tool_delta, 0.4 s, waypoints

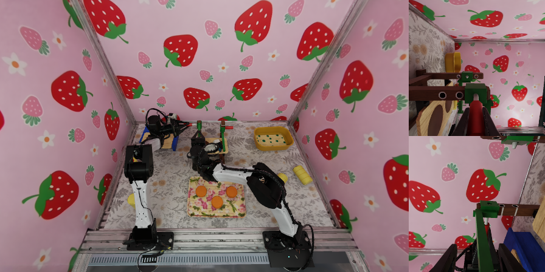R -30 665 552, 0 3 100, 5 100 -3, 51. L -102 692 658, 95 0 31, 0 -100 0, 16. Camera 893, 0 77 64, 100 0 0

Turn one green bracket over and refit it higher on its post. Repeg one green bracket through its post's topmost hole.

R499498500501499503501 L499500503500500500484
